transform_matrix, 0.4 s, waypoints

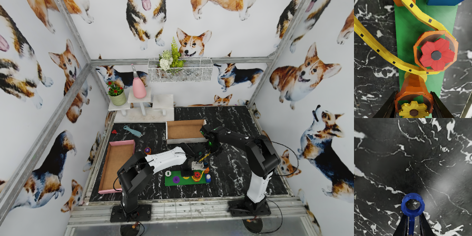R 315 -173 34, 11 -16 -98, -80 -60 1, 15. L 183 8 61, 1 -9 -100, -100 -3 0, 42. Camera -121 78 895, 65 -3 -76, -4 -100 0
right matrix: 0.585 -0.803 0.112 0.315 -0.786 -0.596 -0.162 -0.173 0.197 0.006 -0.980 0.034; gripper: 0.015
left matrix: 0.034 -0.999 0.006 0.183 -0.995 -0.035 -0.089 0.008 0.089 -0.002 -0.996 0.061; gripper: 0.042

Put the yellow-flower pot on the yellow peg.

right gripper: 0.014
left matrix: 0.027 -1.000 -0.004 0.179 -0.996 -0.026 -0.088 0.009 0.088 0.006 -0.996 0.053; gripper: 0.000
